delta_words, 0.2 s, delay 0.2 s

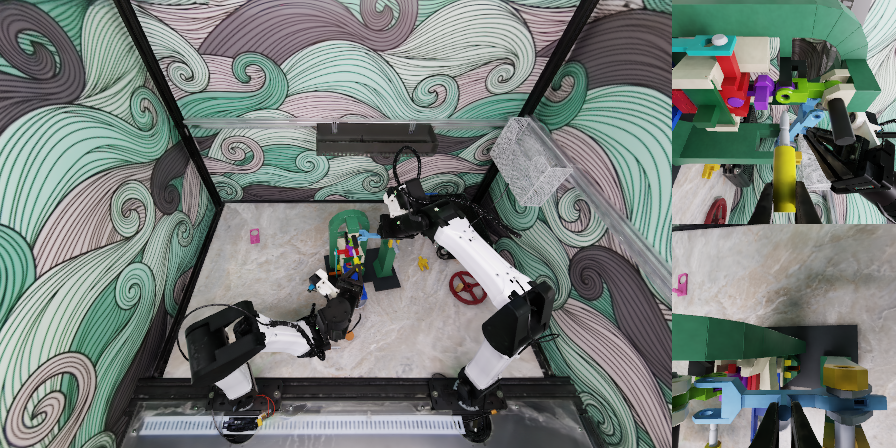R 139 644 515, -37 81 46, 93 31 20, 10. L 61 687 407, 34 0 94, 0 -100 0, 15. Camera 887, 0 76 64, 100 0 0

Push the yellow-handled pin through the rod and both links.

R left 2 down 17 away 2 tipaway 1 cw 1 tipright 13 close 10 L right 0 tipaway 0 close 15
